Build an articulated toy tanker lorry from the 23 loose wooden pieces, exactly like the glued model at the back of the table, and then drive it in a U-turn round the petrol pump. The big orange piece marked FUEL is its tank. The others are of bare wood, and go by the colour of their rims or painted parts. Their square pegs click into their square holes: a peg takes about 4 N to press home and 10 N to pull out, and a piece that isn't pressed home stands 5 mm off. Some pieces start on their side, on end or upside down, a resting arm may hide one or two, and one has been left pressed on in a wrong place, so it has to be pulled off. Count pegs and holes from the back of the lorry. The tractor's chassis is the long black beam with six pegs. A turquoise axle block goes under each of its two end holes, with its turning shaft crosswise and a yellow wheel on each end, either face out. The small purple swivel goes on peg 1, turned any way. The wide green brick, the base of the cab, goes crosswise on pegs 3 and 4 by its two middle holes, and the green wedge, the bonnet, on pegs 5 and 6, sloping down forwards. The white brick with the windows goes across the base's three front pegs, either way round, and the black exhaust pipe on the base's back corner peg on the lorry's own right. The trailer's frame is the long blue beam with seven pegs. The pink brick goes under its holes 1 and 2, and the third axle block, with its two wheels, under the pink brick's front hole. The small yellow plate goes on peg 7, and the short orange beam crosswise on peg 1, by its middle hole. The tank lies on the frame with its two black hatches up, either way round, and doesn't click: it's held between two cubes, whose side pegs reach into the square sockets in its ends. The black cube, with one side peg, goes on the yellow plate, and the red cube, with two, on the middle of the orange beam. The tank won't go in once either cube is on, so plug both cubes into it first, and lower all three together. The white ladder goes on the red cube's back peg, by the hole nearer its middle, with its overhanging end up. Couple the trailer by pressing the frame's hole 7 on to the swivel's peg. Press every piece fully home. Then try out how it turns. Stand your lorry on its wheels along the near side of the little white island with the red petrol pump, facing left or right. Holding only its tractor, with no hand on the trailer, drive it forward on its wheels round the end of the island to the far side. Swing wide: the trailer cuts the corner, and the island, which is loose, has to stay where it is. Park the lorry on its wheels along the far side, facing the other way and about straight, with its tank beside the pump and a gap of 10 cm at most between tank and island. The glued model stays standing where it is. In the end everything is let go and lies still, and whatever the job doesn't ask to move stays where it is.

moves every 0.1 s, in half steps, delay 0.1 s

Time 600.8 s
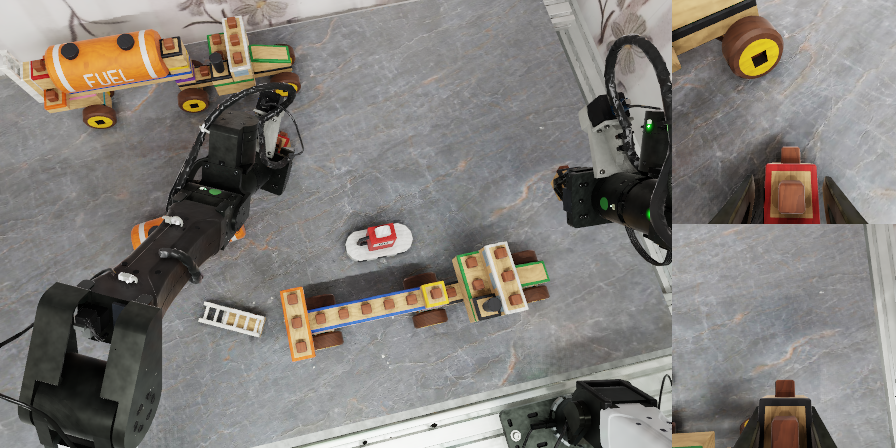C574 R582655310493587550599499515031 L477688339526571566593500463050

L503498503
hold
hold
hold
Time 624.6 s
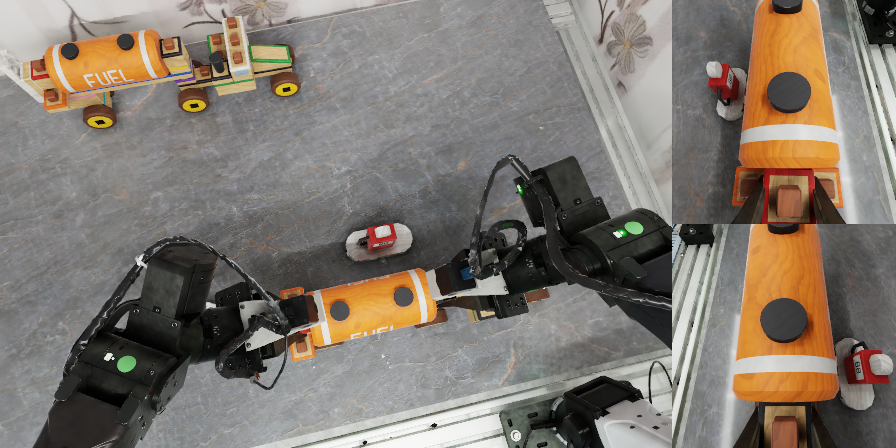C574 R534660274429570486480499598031 L489658264570570514520500402031

L497510497
L497500497
L497498497
L497498497
L497498497
L498498498
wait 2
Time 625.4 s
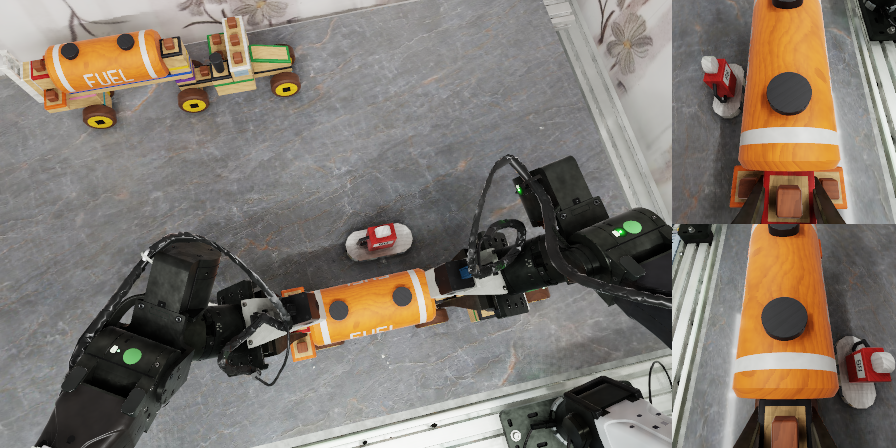C574 R534660274430570486480500598031 L489660265570571513519498402031

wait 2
R505510497499500496490 L493512492497498503490
R511522496498500491490 L488526489492498509490
R515530495497502487490 L483538484489496512490
R520538494495502485490 L479550481486496515490
R524544493494504482490 L478556479484496517490
R526550491492504480490 L474564476482496519490
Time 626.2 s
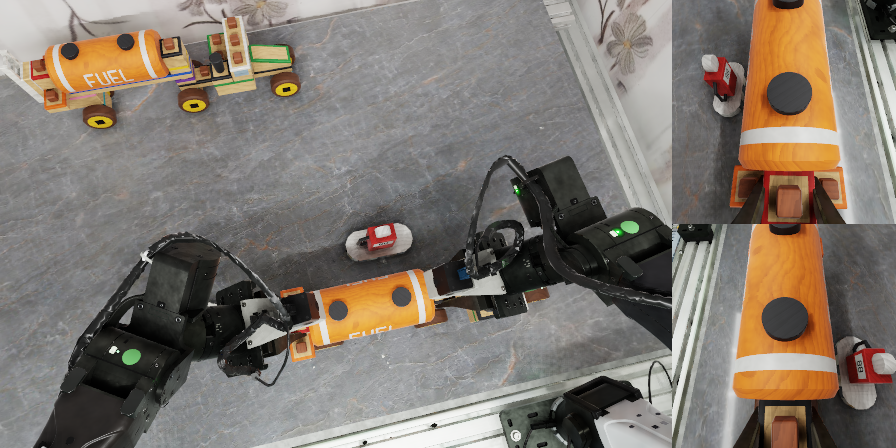C574 R534661274430570486480500598031 L489660264569571513520498402031

R526548491494504480490 L476562477482496519490
R527544489494504480490 L477560475482496517490
R520524494497504487490 L485536483488498510490
R511508496497502493490 L493516492493498505490
